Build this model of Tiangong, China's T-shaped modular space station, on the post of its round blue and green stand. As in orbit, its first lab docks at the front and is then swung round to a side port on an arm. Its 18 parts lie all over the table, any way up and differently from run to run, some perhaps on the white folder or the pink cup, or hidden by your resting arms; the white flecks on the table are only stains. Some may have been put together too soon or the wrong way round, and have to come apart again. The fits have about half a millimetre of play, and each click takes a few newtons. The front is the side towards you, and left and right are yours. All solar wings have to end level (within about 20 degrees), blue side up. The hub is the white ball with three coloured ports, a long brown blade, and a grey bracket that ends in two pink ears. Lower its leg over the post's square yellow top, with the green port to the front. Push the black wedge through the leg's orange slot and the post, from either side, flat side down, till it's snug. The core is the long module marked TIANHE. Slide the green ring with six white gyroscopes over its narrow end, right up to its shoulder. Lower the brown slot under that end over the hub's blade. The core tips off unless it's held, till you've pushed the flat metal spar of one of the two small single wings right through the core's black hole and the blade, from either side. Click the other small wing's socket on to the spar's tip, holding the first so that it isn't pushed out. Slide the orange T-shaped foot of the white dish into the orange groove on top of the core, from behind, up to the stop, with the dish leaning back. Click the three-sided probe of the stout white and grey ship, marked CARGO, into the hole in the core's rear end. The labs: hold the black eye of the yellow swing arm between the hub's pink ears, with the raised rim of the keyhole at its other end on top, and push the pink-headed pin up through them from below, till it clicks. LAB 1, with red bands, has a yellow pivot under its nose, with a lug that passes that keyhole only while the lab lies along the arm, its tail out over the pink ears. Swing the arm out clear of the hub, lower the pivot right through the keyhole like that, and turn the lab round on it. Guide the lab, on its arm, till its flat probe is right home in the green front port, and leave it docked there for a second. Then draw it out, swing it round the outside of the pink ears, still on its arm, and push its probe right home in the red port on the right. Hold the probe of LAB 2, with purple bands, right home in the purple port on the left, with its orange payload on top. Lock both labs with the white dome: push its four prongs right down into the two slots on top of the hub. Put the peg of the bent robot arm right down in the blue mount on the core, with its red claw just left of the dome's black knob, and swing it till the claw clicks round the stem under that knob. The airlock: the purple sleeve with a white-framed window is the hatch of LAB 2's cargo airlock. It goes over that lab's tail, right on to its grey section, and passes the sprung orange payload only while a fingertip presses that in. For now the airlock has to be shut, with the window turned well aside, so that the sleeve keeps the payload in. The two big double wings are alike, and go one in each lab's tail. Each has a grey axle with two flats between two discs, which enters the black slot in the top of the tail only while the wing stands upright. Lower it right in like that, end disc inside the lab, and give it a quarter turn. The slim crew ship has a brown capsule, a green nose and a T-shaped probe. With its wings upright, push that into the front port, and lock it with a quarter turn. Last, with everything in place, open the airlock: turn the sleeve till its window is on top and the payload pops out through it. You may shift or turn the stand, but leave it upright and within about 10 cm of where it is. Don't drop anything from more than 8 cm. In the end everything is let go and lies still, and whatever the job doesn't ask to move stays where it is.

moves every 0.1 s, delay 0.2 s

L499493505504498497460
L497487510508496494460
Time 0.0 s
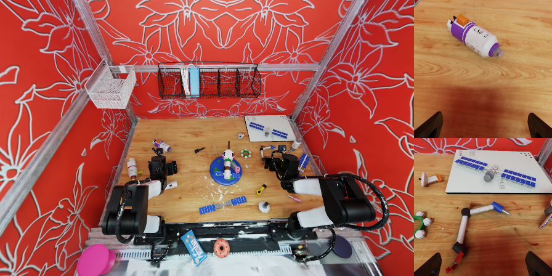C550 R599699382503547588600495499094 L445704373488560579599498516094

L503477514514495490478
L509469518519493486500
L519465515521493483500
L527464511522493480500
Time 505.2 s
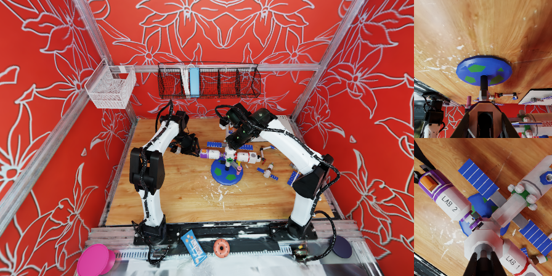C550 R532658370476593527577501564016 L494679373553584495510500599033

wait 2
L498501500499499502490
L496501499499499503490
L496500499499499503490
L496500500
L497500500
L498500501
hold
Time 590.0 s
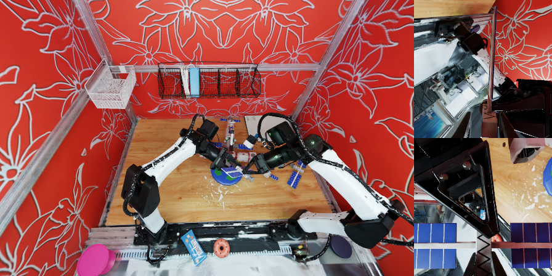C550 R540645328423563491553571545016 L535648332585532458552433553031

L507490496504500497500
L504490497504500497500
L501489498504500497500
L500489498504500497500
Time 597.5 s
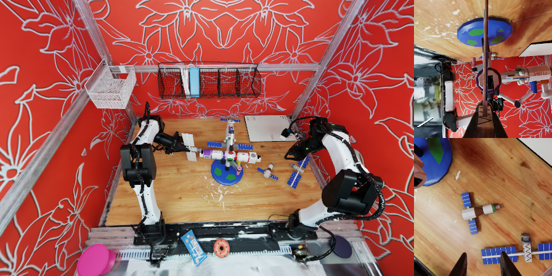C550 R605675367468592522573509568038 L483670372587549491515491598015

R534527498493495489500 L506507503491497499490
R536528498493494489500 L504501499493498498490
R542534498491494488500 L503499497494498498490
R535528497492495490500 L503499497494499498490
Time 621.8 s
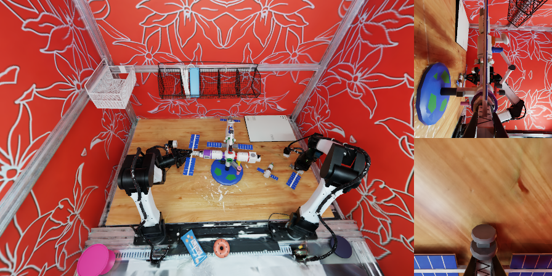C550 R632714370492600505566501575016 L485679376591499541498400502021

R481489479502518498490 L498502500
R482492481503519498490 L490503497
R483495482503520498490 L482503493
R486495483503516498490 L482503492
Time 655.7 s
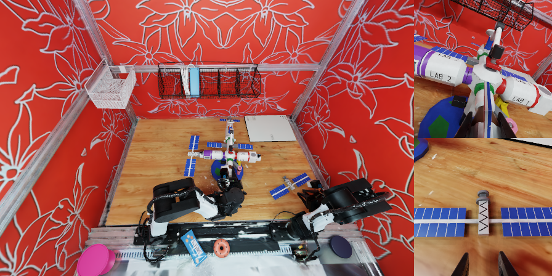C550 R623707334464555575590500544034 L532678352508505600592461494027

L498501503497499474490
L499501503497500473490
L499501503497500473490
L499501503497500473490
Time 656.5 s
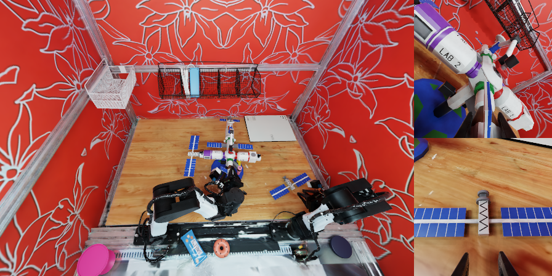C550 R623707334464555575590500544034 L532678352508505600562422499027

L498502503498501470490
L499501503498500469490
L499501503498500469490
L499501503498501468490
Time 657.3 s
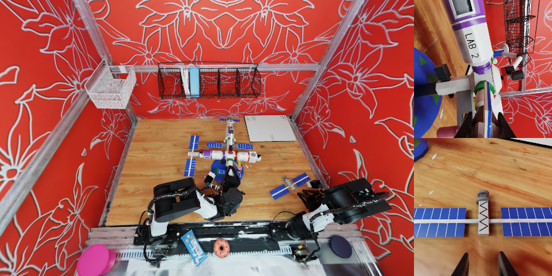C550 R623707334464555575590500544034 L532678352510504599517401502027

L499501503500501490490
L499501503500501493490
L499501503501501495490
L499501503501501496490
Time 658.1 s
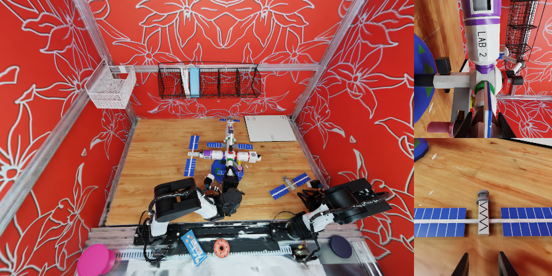C550 R623707334464555575590500544034 L532678352510504599502400504027

R494511516 L499501503501501497490
R499508517502502499500 L499501503501501497490
R503505517503503498500 L499501503501501497490
R503503516504503498500 L499501503501501497490
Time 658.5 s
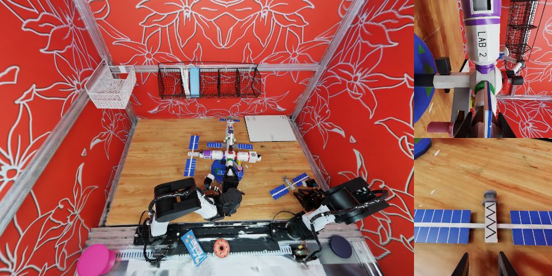C550 R620711336461557573589502546034 L532678352510504599502400504027

R505499514505503499500 L499501503501501497490
R505498513505503499500 L499501503501501497490
R503497513505502499500 L499501503501501497490
R499498513505501500500 L499501503501501497490
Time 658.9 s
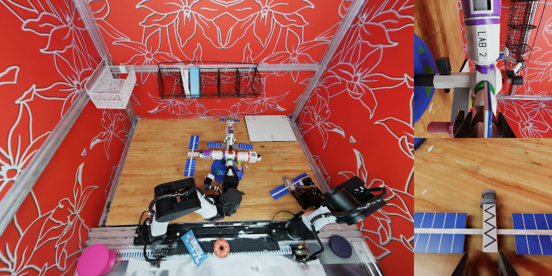C550 R619714339463558573589501545033 L532678352510504599502400504027

R499498513505501501500 L499501503501501497490
R501497512505502500500 L499501503501501497490
R502496510504502500500 L499501503501501497490
R502496507504501500500 L499501503501501497490
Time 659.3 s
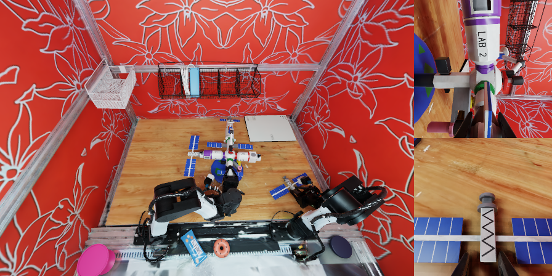C550 R619715341463557573589500545033 L532678352510504599502400503027

R502496505503501500500 L499501503501501497490
R502496505 L499501503501501497490
R501496504 L499501503501501497490
R500496504 L499501503501501497490
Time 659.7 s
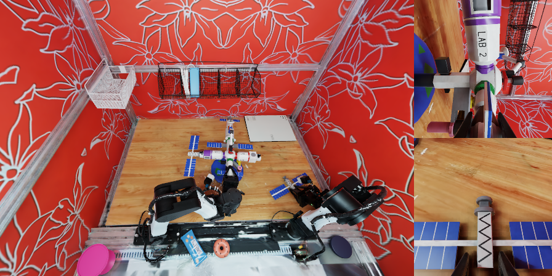C550 R619715343464556574590500544033 L532678352510504599502400503027

R500497503 L499501503501501497490
R499497502 L499501503501501497490
R500498501 L499501503501501497490
L499501503501501497490
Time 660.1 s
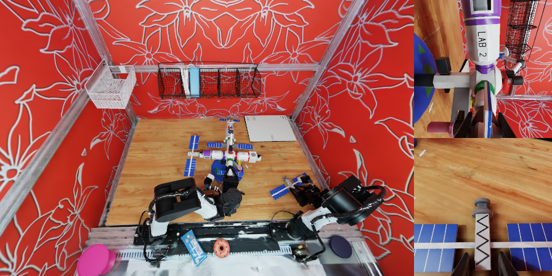C550 R619715343464555575590500543033 L532678352510504599502400503027

L499501503501501497490
R500499500500500499467 L499501503501501497490
R500500500500500499467 L499501503501501497490
R500500500500500499486 L499501503501501497490
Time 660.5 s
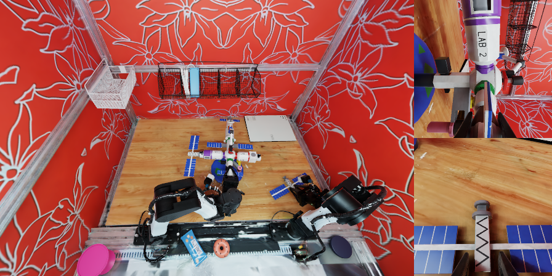C550 R619714344464554576590499543025 L532678352510504599502400503027

R500501500500500500486 L499501503501501497490
R500501500499500500486 L499501503501501497490
L499501503501501497490
L499501503501501497490
L499501503501501497490
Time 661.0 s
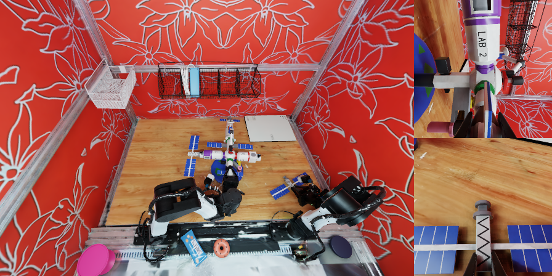C550 R619714344464554576590499544016 L532678352510504599502400503027

L499501503501501497490
L499501503501501497490
L499501503501501497490
L499501503501501497490
L499501503501501497490
R501496499 L500501500500500499490
R501491499 L500500498500500501490
R501484499 L500500498500500501514
R501479500 L500500498500500501512
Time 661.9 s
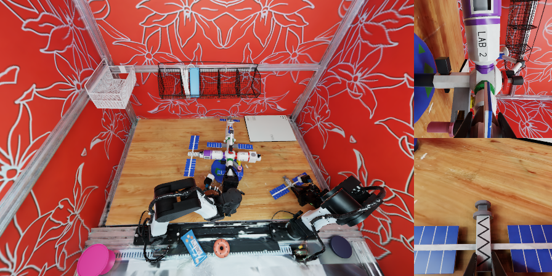C550 R619714344464554576590499544016 L532678352510504599501400503028

R501479501500499500490 L500500498500500501511
R500482501500499500490
R499486501500498500490 L499500490
R499488502501497499490 L499500482
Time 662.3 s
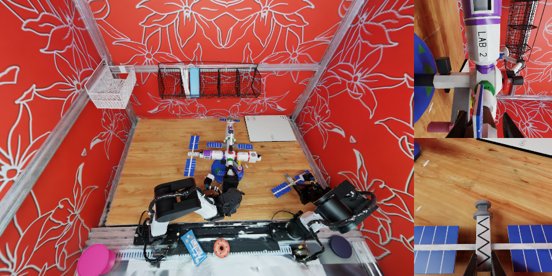C550 R620708344465554577590496544016 L532678352510504599502400504039

R500488504502497497490 L497500471
R501488505503497496490 L494500462
R501488505503497495490 L490501459
R503488506504497495490 L487502461499498503500
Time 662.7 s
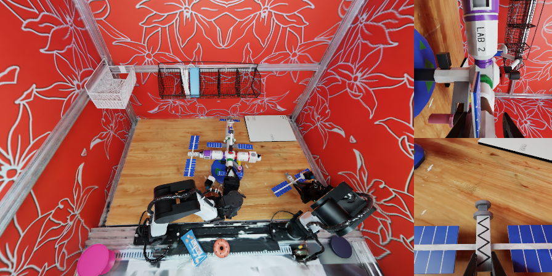C550 R619705345464554576589496545016 L533677348511503599501400503039

R503488506504497495490 L480494470499497508500
R504487507504497495490 L474487477500498513500
R503486507505496494490 L466481489500498520523
R503486508505496494490 L463481497501499526523
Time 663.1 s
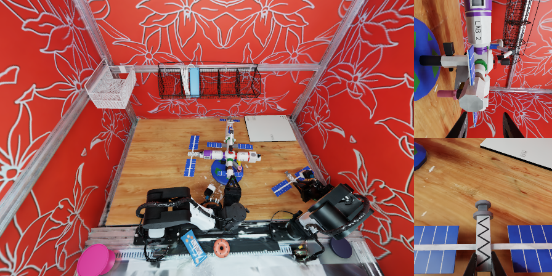C550 R618703346464554576588492547016 L532673336513504599500400504039

R503489506504497496490 L471492500501500525512
R503488506504497496490 L472495501501501530500
R504487507505497495490 L472495503500503536500
R503486508506496494490 L470490505500504539500
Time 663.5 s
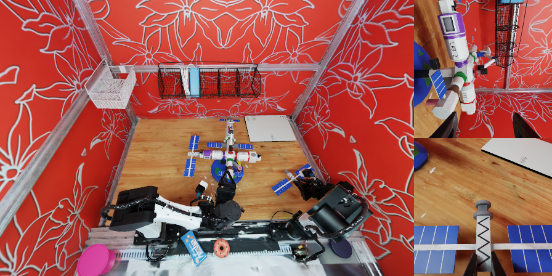C550 R618701347464553577586488549016 L524662335513505599509400504061

R502485508506496494490 L469485506500505539500
R502484509507496493490 L474487507500506540500
R503482510508495493490 L477487507500507541500
R502477514510493490490 L479487507500508540500
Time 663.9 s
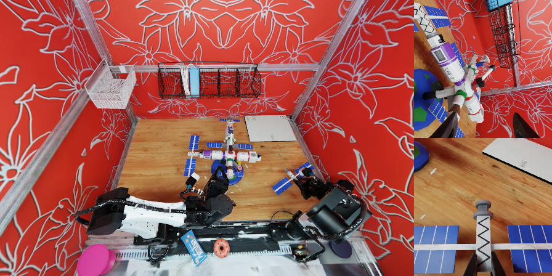C550 R618699348463553577584484551016 L514655336513509599534406504061

R502472517513492488490 L480487506500508540500
R500468520515490485490 L481488506499509540500
R500466521517489485490 L483490506499509540500
R499465522518489485490 L483492507499510539500
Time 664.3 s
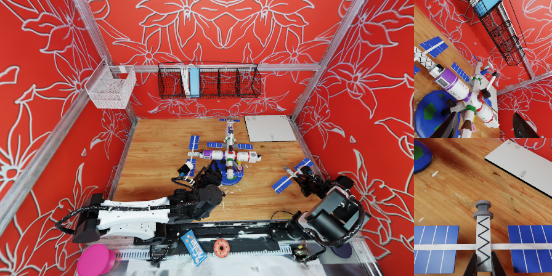C550 R617696351462551577580476555016 L506647339515514598559420502061

R498464522519489485490 L484493507499510538500
R495464522520488484490 L485494507499511537500
R495463522521488484490 L487494506499512537500
R494463522521488484490 L488495506499513536500
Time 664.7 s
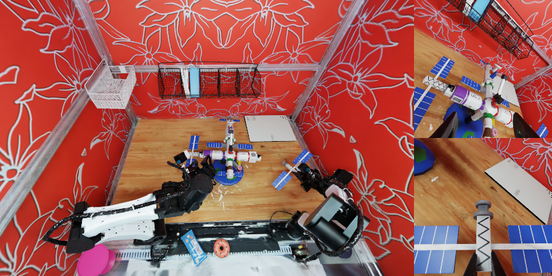C550 R615689355460547579570460559016 L499642342516520597580441499061

R493463521522488484490 L490496507499513535500
R491462520523487484490 L491497507500514535500
R490462520524487483490 L493498507500515534500
R488464519524487483490 L495499506500515533500
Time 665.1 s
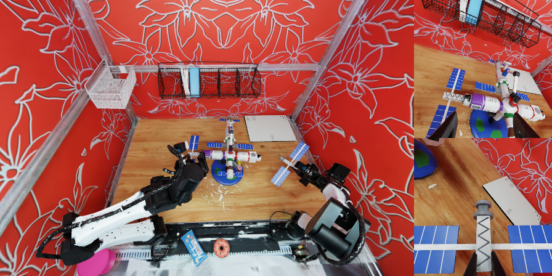C550 R611683360456540580558444560016 L493638345517527595594466493061

R487464518525487483490 L496499507500516532500
R485466515525487484490 L498500507500517531500
R484469513525487484490 L499501508500517530500
R481473511525487485490 L502503508500518530500
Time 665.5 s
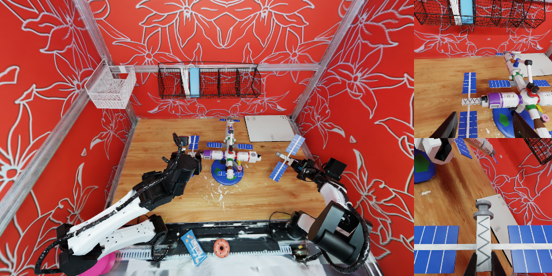C550 R606677365450532580543429555016 L488638348518534592598494483061

R479476509525487485490 L504504508500518529500
R478478507525487486490 L506506509500519529500
R478478505526487486490 L507507509500519528500
R478480504526487486490 L508510510500520527500
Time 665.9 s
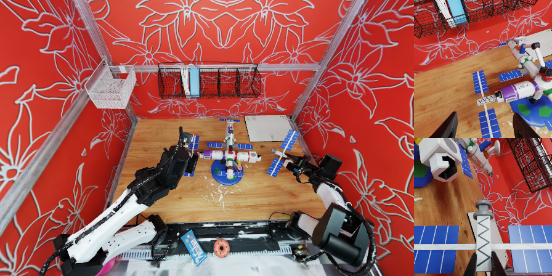C550 R599672367442523578528416546016 L485638351520541589594518470061

R478483502526488487490 L509510510501520526500
R481484501525489488490 L511512510501521526500
R484486500523491489490 L512510510502521524500
R487485500521493490490 L514512511503522524500
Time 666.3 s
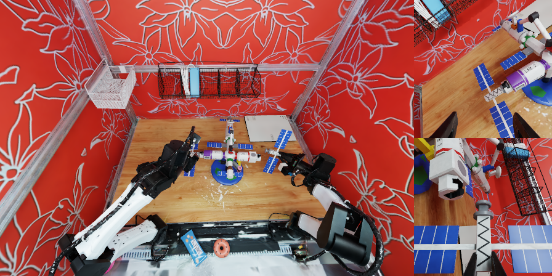C550 R591670367433514573516407532016 L485644354522550584580540455061

R489487500519494491490 L515514511503522523500
R490490499517495492490 L517516512503522522500
R491493499516495493490 L518519513503522521500
R493501499514496494490 L521523514504523521500
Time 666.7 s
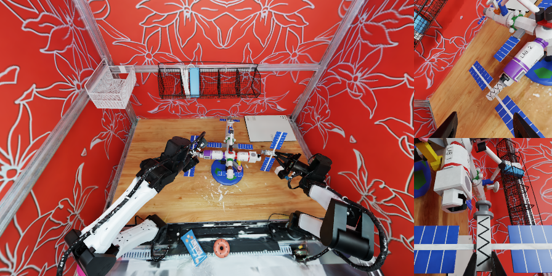C550 R586669367428508569508402520016 L487649356525558578559555441061

R495507500513498495490 L523525514505523520500
R498504501511499495490 L527530514505524518500
R500495501511500495490 L528532512505522517500
R499492500509500496490 L525526510505519513500
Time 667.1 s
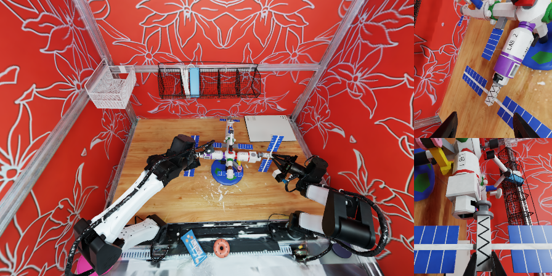C550 R584673366426506567505401515016 L490656359527564572533564431061

R499494500507500497490 L524520509505516509500
R499495500506500497490 L523515508505513506500
R500495501505500498490 L523515507504511505500
R500496501504500498490 L520516505503510504500
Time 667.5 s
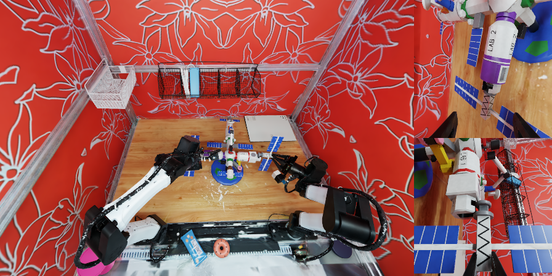C550 R584672366425504567504401510016 L494664362529568568513567427061

R501498501503501499490 L517514504503508503500
R501498501 L516513504503507502500
L516512504503507502500
R501499501 L516513503502507502500
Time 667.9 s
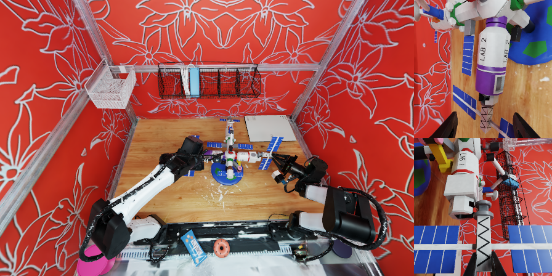C550 R584671366425503566502400507016 L498668363530568567505569427061

R501500502 L515513503502507502500
R501500501 L514511502502506502500
L512509501502505501500
L511508500501504500500
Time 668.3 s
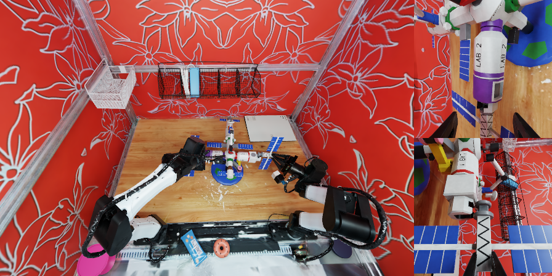C550 R584671366425502566502400505016 L499670364531569566501569428061

L509507500501503500500
L509507500501503500500
L509507500501503500500
L507506500
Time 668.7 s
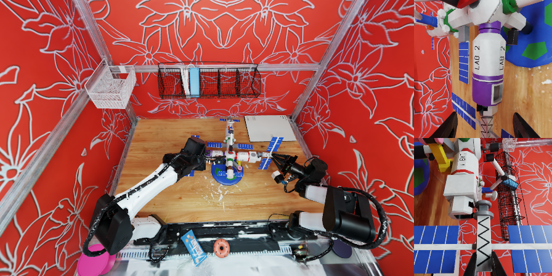C550 R584671366425502566502400505016 L500670365532568566499570428061

L505503501
L502500501
hold
hold
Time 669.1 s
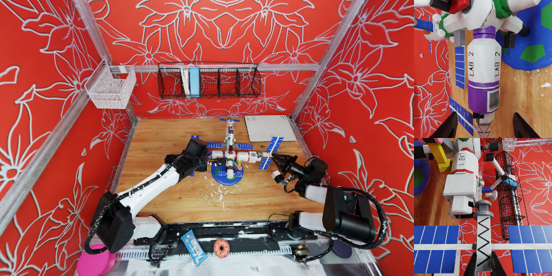C550 R584671366425502566502400506016 L502672365533568565498570428061

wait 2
R503501501501501499490
R505502502502503499490
R505502502502503499490
R504501502
R503499502
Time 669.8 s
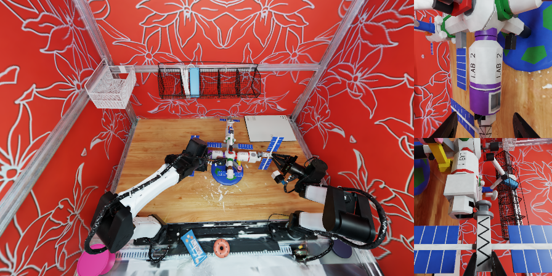C550 R584671366426502567502400506016 L502672365533568566498570429061

R502499502
R502500501
R502500501
R502500501
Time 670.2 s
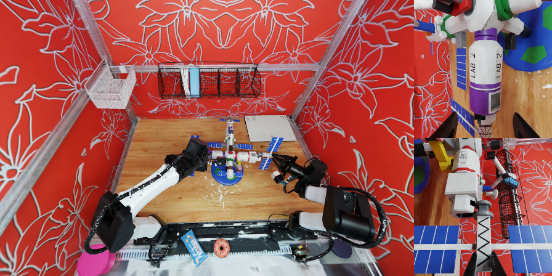C550 R584672366426502568502400505016 L502672365533568566498570429061

R502499501
R502499501
hold
hold
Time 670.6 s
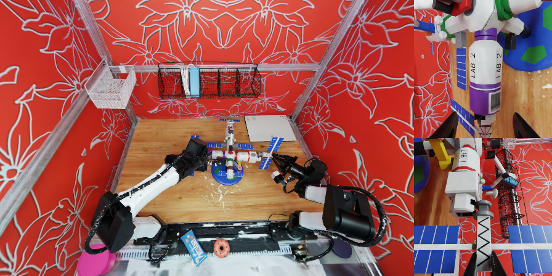C550 R584672366427502568502400505016 L502672365533568566498570429061

hold
R499500500
R499500500500498500490
R499501500
R499502500
hold
R499500499
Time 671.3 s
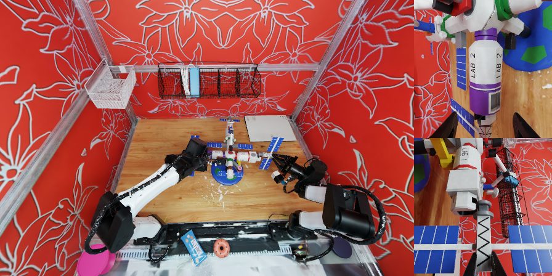C550 R585672366427502568502400505016 L502672365533568566498570429061

R498501499501499499490
R497501499
R497502499
R498501499
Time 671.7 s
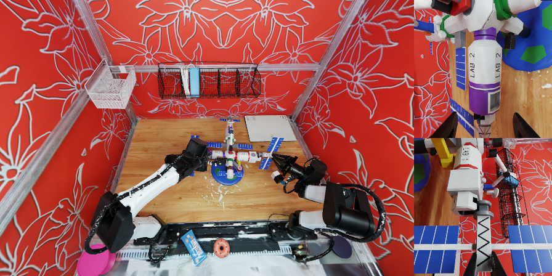C550 R585673366427502568502400505016 L502672365533568565497570429061

R499501499
R498501499
R498501498
R498501499
R499501499
R499501499
R499501499
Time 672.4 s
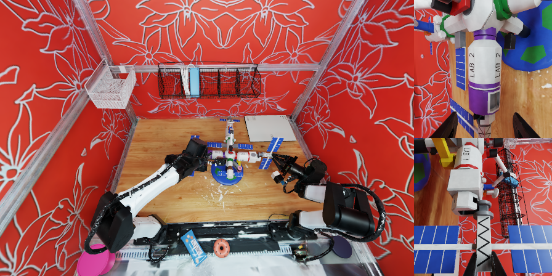C550 R585673366427502568501400504016 L502672365533568565497570429061

R499501499
hold
R499504499498500500490
R499507499
R499507499
R500508500
R500509501
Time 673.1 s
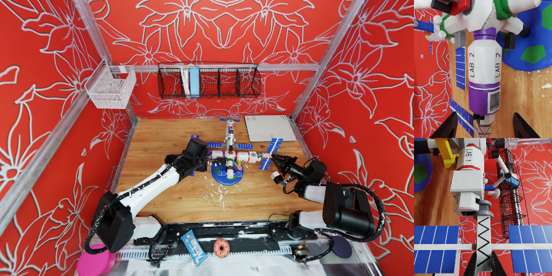C550 R584674366426503568501400505016 L502672365533568565497570429061

R500507501
R500506501
R500504501503500500490
R500503501
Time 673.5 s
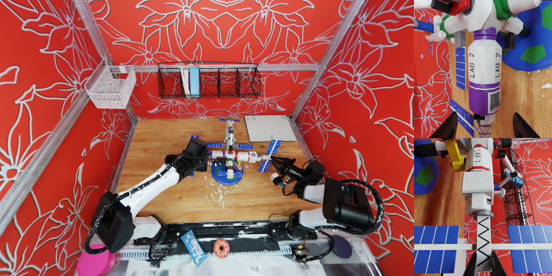C550 R584677366426504568502400508016 L502672365533568565497570429061

R501503501
R501502501
R501503501
R501503500
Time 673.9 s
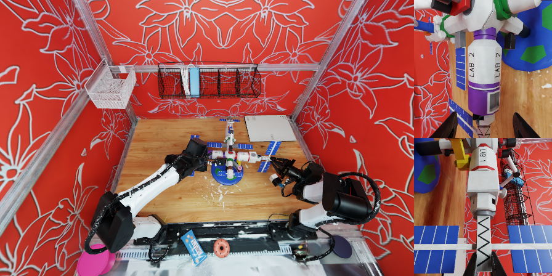C550 R584679366427503568501400506016 L502672365533568565497570429061

R501503500
R501503500
R501503500498501502490
R501503500497501502490
